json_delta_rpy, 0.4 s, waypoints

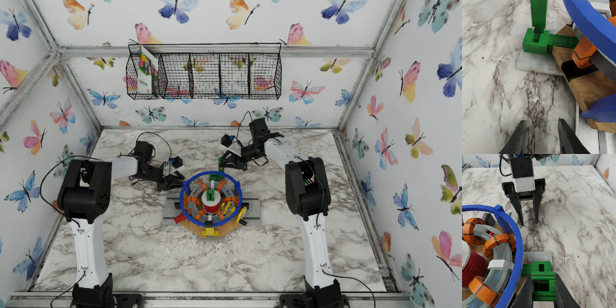R 460 -27 115, 0 87 -49, 100 0 -1, 22. L 428 137 32, 13 -77 -62, -98 -17 1, 35. Camera -122 -60 883, 63 0 -78, 0 -100 0

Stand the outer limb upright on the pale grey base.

{"right": {"position": {"x": -1.0, "y": 5.6, "z": -0.2}, "rotation": {"roll": 0.0, "pitch": -0.5, "yaw": 0.1}, "grip": 0.00}}
